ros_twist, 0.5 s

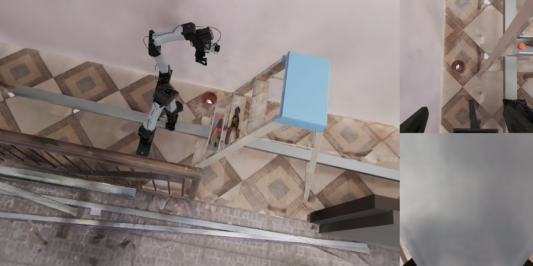R 119 -15 255, 5 -1 -100, 0 100 -1, 78. L 271 276 720, 45 1 -89, 2 -100 0, 92. Camera 349 -832 2201, -1 38 -92, 98 20 7

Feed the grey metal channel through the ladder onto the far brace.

right_twist: {linear: {x: -0.001, y: -0.001, z: -0.028}, angular: {x: -0.01, y: 0.01, z: 0.00}}
right_gripper: {position: 0.066}
left_twist: {linear: {x: 0.000, y: 0.000, z: 0.000}, angular: {x: 0.00, y: 0.00, z: 0.00}}
left_gripper: {position: 0.092}
